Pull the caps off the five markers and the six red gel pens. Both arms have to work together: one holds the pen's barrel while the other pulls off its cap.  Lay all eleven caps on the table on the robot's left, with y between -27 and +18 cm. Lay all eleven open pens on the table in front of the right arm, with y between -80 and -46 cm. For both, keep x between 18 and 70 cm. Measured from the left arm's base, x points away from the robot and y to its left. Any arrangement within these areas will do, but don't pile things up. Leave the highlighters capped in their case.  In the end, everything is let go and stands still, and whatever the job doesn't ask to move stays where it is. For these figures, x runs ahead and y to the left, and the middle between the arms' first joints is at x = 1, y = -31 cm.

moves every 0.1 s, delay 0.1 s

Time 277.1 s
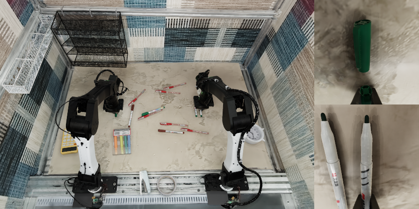C560 R564745382502600498600498501009 L444744376499600498600501500011

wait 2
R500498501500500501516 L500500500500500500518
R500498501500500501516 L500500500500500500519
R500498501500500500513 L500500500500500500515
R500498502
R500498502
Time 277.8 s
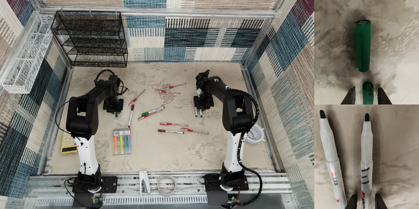C560 R564745381501600497600499501023 L444744376499600498600501500028

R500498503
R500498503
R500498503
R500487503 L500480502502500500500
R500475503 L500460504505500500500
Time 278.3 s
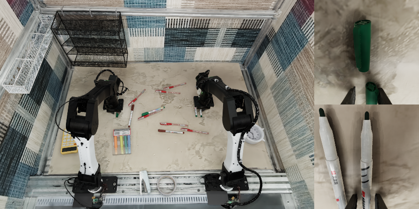C560 R564745381502600497600498501023 L444744376499600498600501500028

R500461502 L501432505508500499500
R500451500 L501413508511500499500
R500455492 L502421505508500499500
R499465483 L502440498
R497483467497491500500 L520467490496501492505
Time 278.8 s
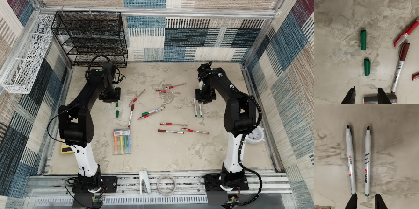C560 R564730384501600501600499501023 L445717380502599513600498500028

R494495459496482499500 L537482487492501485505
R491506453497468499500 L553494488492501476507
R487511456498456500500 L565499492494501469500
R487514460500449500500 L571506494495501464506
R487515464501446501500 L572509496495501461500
